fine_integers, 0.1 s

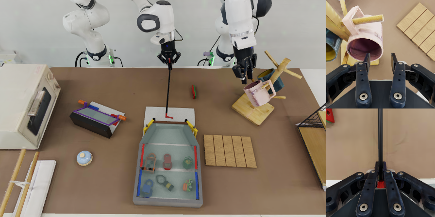R 181 48 54, 24 13 -96, -9 -98 -15, 9. L 442 365 231, 36 32 -88, 66 -75 0, 40. Camera 1060 -9 886, -58 1 -82, 1 100 1
18104,4813,5396,-29739,1580,-3459,917,44153,36531,23143,-26933,-10206,-6873,4029

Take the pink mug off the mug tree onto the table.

18087,4816,5069,-29740,1580,-3459,0,44329,36714,22799,-26949,-10185,-6952,4014
